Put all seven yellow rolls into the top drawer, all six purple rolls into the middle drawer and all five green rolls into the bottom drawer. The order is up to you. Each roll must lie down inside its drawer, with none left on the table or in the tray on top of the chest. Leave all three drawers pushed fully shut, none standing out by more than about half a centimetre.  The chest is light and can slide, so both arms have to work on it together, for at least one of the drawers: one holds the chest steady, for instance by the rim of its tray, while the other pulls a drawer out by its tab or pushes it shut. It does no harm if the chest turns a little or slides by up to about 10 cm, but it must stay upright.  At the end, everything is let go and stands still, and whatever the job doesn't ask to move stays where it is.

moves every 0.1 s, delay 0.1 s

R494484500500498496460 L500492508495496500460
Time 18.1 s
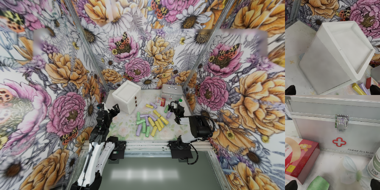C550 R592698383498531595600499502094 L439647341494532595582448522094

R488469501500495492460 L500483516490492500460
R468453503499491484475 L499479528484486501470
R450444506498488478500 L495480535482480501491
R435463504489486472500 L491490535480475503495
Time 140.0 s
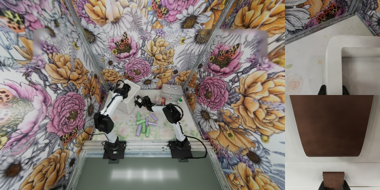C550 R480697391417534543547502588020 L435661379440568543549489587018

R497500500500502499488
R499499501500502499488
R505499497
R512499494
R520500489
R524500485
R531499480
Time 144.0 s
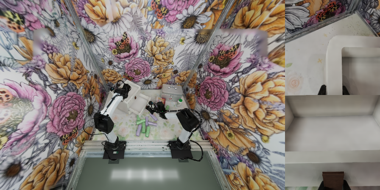C550 R513697372418536544548504587023 L436662379441569542549489586018

R508496496504500498536 L499498501
R519504493503500495528 L499498501
R526514488496502487515
R529522485489503480500
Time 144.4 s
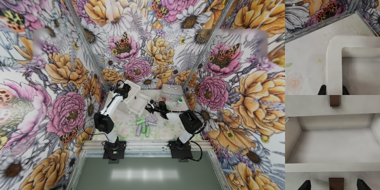C550 R515688370415528544547505588060 L436662379441569542549489586017

R527533481482504473500
R528543480478505467500
R530549480475506463500
R534553476473507459500
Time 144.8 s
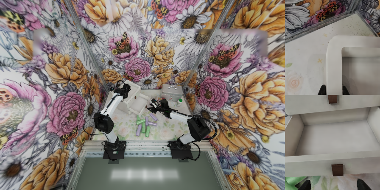C550 R520685367420542543551510585060 L436662379441569542549489586017

R536555470471508456500
R539554464470508453500
R544554460468509450500
R550556458466511447500
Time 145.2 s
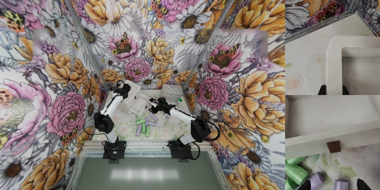C550 R524688363439570537562514577060 L436661379441568543549489586017

R550561460468510450500
R549561462472507454500
R542549469480503464500
R533535477487499473500
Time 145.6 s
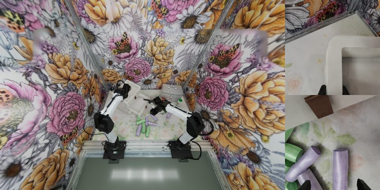C550 R530696357465591523574512566060 L436661379441568543549489586017

R525524483492496480500
R520520487494494483500
R517519488494493484500
R516518489494492485500
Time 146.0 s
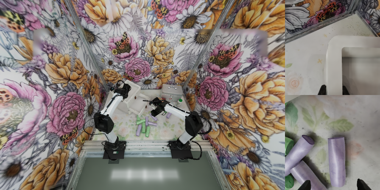C550 R534701354476596517578508562060 L436661379441568543549489586017

R515517489495493487500
R513512491496494490500
R509506493498495493500
R505504495498497496500
